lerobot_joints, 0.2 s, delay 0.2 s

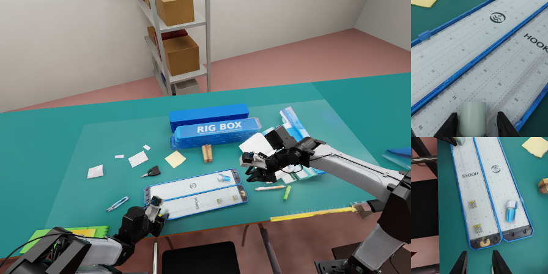R joints 33 102 84 -45 -32 -46, 305 -90 176, 2 65 -76, 100 -5 -2, 27. L joints -26 82 3 40 6 4, 243 263 17, 66 -44 -62, -55 -84 1, 42. Camera -66 78 848, 65 -1 -76, -5 -100 -3
{"right_j1.pos": 33.4, "right_j2.pos": 102.2, "right_j3.pos": 83.7, "right_j4.pos": -45.1, "right_j5.pos": -32.1, "right_j6.pos": -45.9, "right_grip.pos": 29, "left_j1.pos": -25.5, "left_j2.pos": 81.6, "left_j3.pos": 3.0, "left_j4.pos": 40.1, "left_j5.pos": 6.4, "left_j6.pos": 3.9, "left_grip.pos": 45}

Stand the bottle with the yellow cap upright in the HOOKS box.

{"right_j1.pos": 33.4, "right_j2.pos": 102.2, "right_j3.pos": 83.5, "right_j4.pos": -45.1, "right_j5.pos": -32.1, "right_j6.pos": -45.9, "right_grip.pos": 30, "left_j1.pos": -25.5, "left_j2.pos": 88.1, "left_j3.pos": 2.3, "left_j4.pos": 48.9, "left_j5.pos": 5.8, "left_j6.pos": 3.8, "left_grip.pos": 46}
